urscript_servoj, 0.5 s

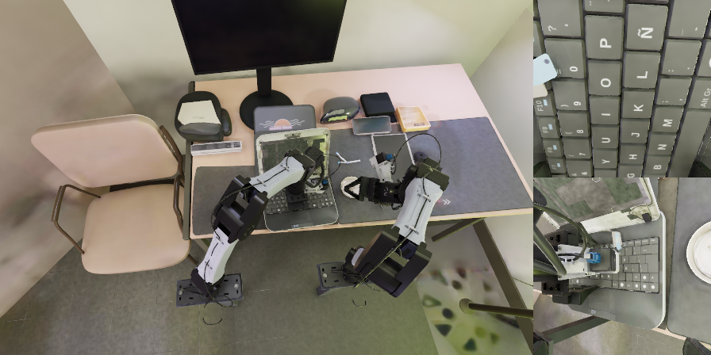R joints -42 73 58 -80 -45 -36, 212 -260 178, 43 56 -70, 2 -79 -61, 92. L joints -49 125 98 -64 0 37, 273 -80 35, 0 2 -100, -100 -7 0, 90. Camera -113 38 968, 46 -3 -89, -11 -99 -2
servoj([-0.7322, 1.2663, 1.0138, -1.3953, -0.7886, -0.6303]) # right
rq_move(0) # right
servoj([-0.8513, 2.1876, 1.7107, -1.1129, -0.0064, 0.6525]) # left
rq_move(7) # left

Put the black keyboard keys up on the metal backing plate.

servoj([-0.8098, 1.3065, 1.1081, -1.5287, -0.7791, -0.7398]) # right
servoj([-0.8510, 2.1571, 1.7116, -1.1164, -0.0068, 0.6527]) # left
rq_move(0) # left
